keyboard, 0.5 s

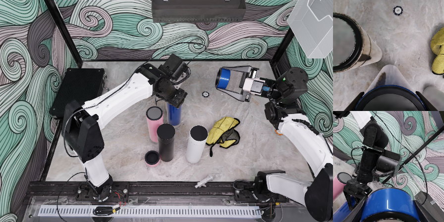R 170 476 431, -97 -9 21, 22 -70 68, 63. L 24 650 490, 26 89 37, 81 0 -58, 65. Camera 858, -1 83 55, 100 1 0

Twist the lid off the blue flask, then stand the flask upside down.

R> a13 r10 s8 k7 e10 j16 x15 L> a1 f17 x18
